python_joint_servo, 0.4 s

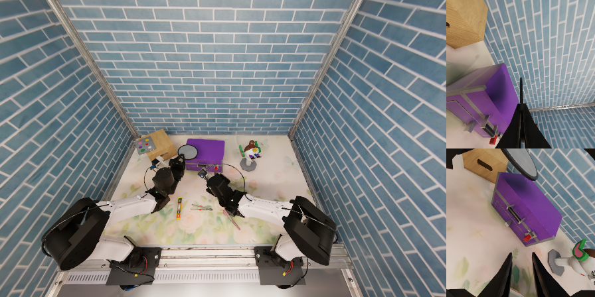R joints 53 89 45 12 29 -19, 318 -21 135, 83 30 -47, 53 -68 51, 31. L joints -32 87 33 49 -25 -80, 396 137 201, 99 -12 -7, 4 -21 98, 4. Camera -54 -58 801, 64 -1 -77, -1 -100 1
right.servo_j([0.925, 1.550, 0.779, 0.203, 0.506, -0.326])
right.gripper.move(0.031)
left.servo_j([-0.566, 1.512, 0.580, 0.852, -0.441, -1.404])
left.gripper.move(0.004)

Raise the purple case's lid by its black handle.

right.gripper.move(0.032)
left.servo_j([-0.451, 1.308, 0.797, 0.140, -0.316, -0.876])
left.gripper.move(0.000)
